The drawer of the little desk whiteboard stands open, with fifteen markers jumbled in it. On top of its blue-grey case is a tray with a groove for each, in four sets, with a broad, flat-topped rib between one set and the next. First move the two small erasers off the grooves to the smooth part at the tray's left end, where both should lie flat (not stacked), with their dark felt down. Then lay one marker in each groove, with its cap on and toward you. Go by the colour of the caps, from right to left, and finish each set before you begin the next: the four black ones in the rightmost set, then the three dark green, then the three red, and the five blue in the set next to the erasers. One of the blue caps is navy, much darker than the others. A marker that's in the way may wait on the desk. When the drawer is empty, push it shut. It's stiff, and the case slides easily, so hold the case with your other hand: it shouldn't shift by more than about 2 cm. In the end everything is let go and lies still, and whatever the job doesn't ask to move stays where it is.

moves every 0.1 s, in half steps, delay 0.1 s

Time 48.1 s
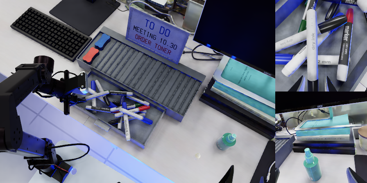C564 R578681273530508595593517469088 L452711342562578508512500401026

L516518507
L508510507500496500481
L503504505500498500481
L499502503500498500490
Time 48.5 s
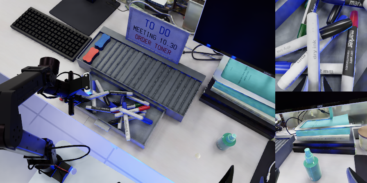C564 R578681273530508595593517469088 L455713343563577508513500401014

L499502503500498500493
L499502503500498500493
L499502503500498500493
L498482501
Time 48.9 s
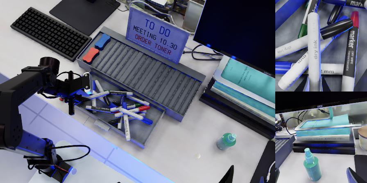C564 R578681273530508595593517469088 L455713343563577509513500401014

L500462500
L506428499
L514406497499496503490
L533408493496490505490
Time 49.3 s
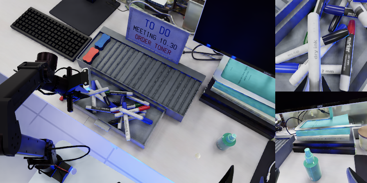C564 R578681273530508595593517469088 L456704344563577510513502401014

L548424492494484506490
L531460494494486506490
L509484500496490505490
L496500500497494504490
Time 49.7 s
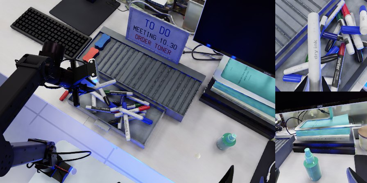C564 R578681273530508595593517469088 L463692343561579512519500402014

L497498502
L497498502
hold
L525500500499492503490
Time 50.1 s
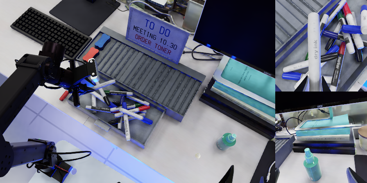C564 R578681273530508595593517469088 L462692343560579512520500402014

L555500499498484505490
L572502501498478505490
L574502505498472505490
L574502505497472506490
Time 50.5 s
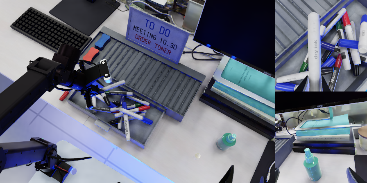C564 R578681273530508595593517469088 L474693341555582516528500404014

L548500508498478505490
L549498510500478504490
L561498507500476504490
L576498506498476505490
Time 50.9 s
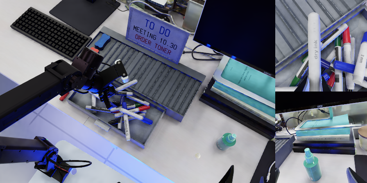C564 R578681273530508595593517469088 L484694341550584520538499407014

L549498510499480503490
L549498510499480503490
L560498506500478504490
L578498500498476505490
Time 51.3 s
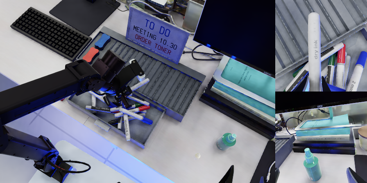C564 R578681273530508595593517469088 L497694341544587524549499413014

L549498505499480503490
L547500506499480503490
L559500504498478505490
L576500501497476506490
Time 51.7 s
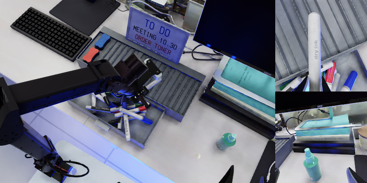C564 R578681273530508595593517469088 L509694340538588527558500419014

L547500502497482504490
L543500504497480504490
L557498503498478505490
L575500500497476506490
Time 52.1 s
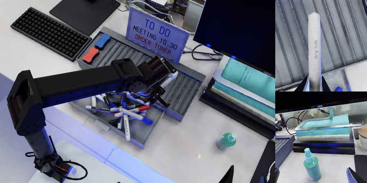C564 R578681273530508595593517469088 L520694340533590528567499426014

L543502499498482505490
L540502503498482505490
L555498504498478505490
L572500499496476505490
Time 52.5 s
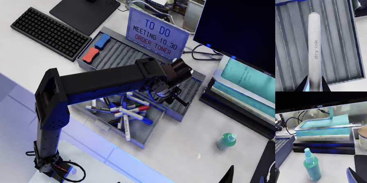C564 R578681273530508595593517469088 L532695340527592529575499434014

L542502497497482506490
L537508500498482505490
L543510504498482505490
L548512501497484504490
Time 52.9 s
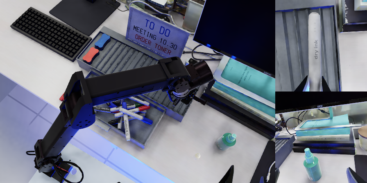C564 R578681273530508595593517469088 L543696339523593529582498442014

L524510498498488505490
L508514502500492504490
L503522505504496503490
L503526505
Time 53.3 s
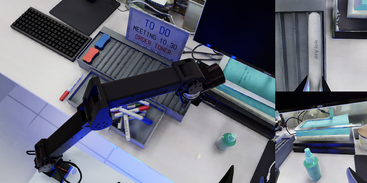C564 R578681273530508595593517469088 L547700338519594527584499446014

L506520506504498500490
L506512506
L503514505
L500516504
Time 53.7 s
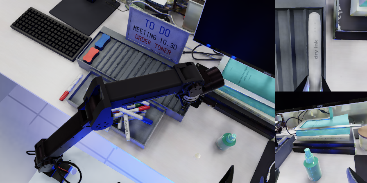C564 R578681273530508595593517469088 L547703338519594528585499447014

L501514506
L501510506
L501504506504498500514
L501498506504498500506
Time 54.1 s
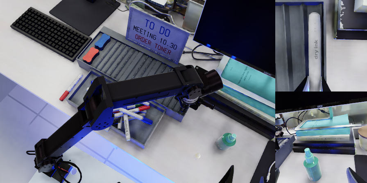C564 R578681273530508595593517469088 L547706338519594528585499447016

L500498504
L505498502
L504498500
L503498501
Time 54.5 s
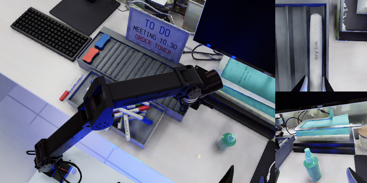C564 R578681273530508595593517469088 L547706339518594529585500447020

L503498501
L503498501
hold
hold
hold
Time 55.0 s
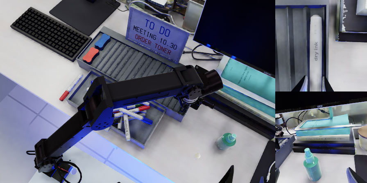C564 R578681273530508595593517469088 L547706339518594530585500448020

L493472495500498500500
L485446490
L455452493498486501509
L426472502497474502509
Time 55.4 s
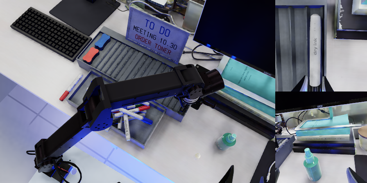C564 R578681273530508595593517469088 L545700337519594530586499449023

L418492509497468504506
L419496515499468503500
L418496513498468501500
L422496516498468501500
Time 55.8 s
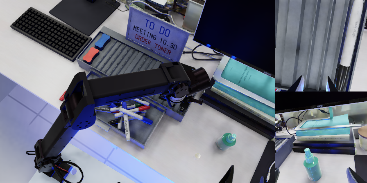C564 R578681273530508595593517469088 L530700337511595529594499466028

L424496515498468501500
L420498512499468503500
L420498512499468503500
L419498511499468503500
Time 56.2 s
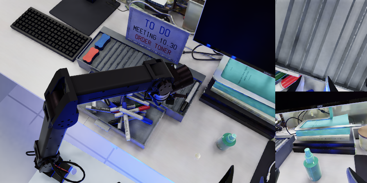C564 R578681273530508595593517469088 L516700338505596529599499485028

L415500511498466501500
L419498511499468503500
L419498511498468501500
L418500509498468501500
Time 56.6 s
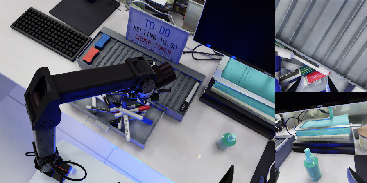C564 R578681273530508595593517469088 L503700339500596528600499504028

L418500509497470502500
L422502507497470502500
L418502504497470502500
L420502503497470502500
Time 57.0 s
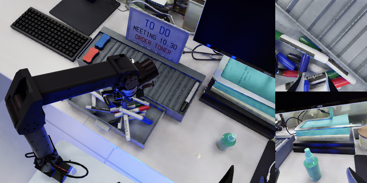C564 R578681273530508595593517469088 L488700341495596526597499523028

L431502504497474502500
L444502501497478502500
L452502499497484502500
L458500498497486504500
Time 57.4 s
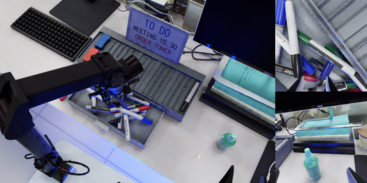C564 R578681273530508595593517469088 L479700341493597525594498535028

L467500498497490504500
L471502498497492504500
L472502499496492505500
L474502498497492504500
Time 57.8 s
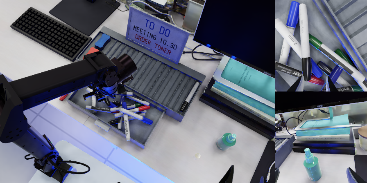C564 R578681273530508595593517469088 L475700342492597524591498541028

L473500497497492504500
L473500497497492504500
L476500497497494504500
L482502496497496504500
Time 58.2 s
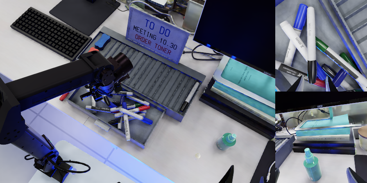C564 R578681273530508595593517469088 L472700342491597523590498544028

L486502496
L489502497
L490500499
L490500499
L490500499
L492500498
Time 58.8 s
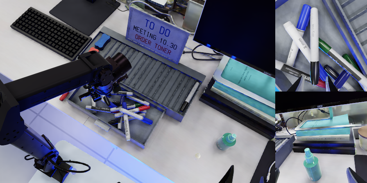C564 R578681273530508595593517469088 L471700342490597523589498545028

L495500498
hold
hold
hold
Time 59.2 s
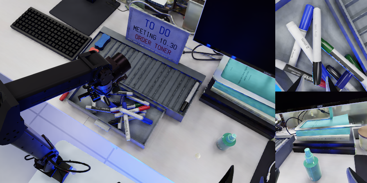C564 R578681273530508595593517469088 L470700341489597522589499546028

hold
L490508519
L481518536
L474530553
L475538557
L487528539
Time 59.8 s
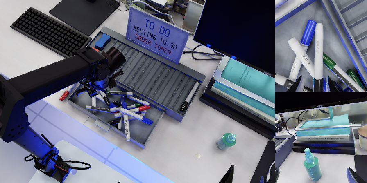C564 R578681273530508595593517469088 L466704348488597522588500547028

L493532524
L496540518
L497542515
L502534512
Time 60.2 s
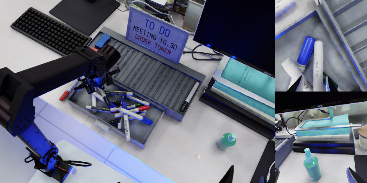C564 R578681273530508595593517469088 L463711354488597522588500547028

L504526507
L503524505
L502516503499502498478
L504508503499502498478
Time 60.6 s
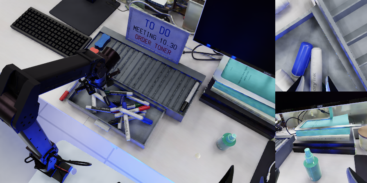C564 R578681273530508595593517469088 L463715355489597522589500546018

L503504501499502498489
L503504501500500500493
L503504501500500500493
L502504499500500500493
L500482500
L500462500
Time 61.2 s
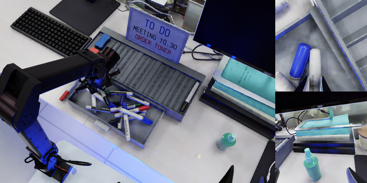C564 R578681273530508595593517469088 L463714355489597522589500546014

L511426499500504500490
L520402496500508500490
L535402492501512502490
L542414488500516504490
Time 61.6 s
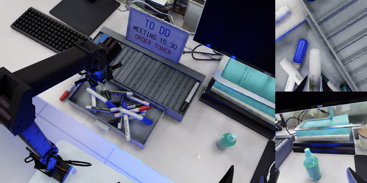C564 R578681273530508595593517469088 L467699356491597524591498542014

L524450489500512504490
L505482493
L495498496
L497498499
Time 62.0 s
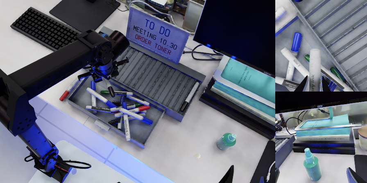C564 R578681273530508595593517469088 L471693355491597524593499538014

L497498499
L497496499
hold
hold
